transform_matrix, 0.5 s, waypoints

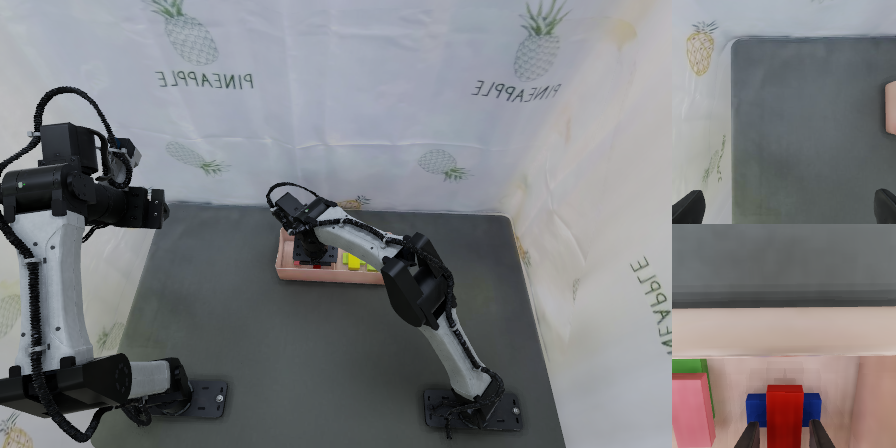R 328 35 31, 16 -1 -99, -2 -100 1, 27. L 275 354 307, 46 -1 -89, -1 -100 1, 93. Camera -117 -14 926, 52 1 -85, 4 -100 2
right matrix: 0.987 -0.018 0.157 0.328 -0.016 -1.000 -0.013 0.035 0.157 0.010 -0.987 0.031; gripper: 0.027
left matrix: 0.886 -0.010 0.463 0.275 -0.004 -1.000 -0.013 0.354 0.463 0.009 -0.886 0.307; gripper: 0.093

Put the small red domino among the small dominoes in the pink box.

right matrix: 0.978 -0.019 0.206 0.327 -0.012 -0.999 -0.035 0.022 0.206 0.032 -0.978 0.100; gripper: 0.024
left matrix: 0.886 -0.010 0.463 0.275 -0.005 -1.000 -0.013 0.354 0.463 0.010 -0.886 0.307; gripper: 0.094
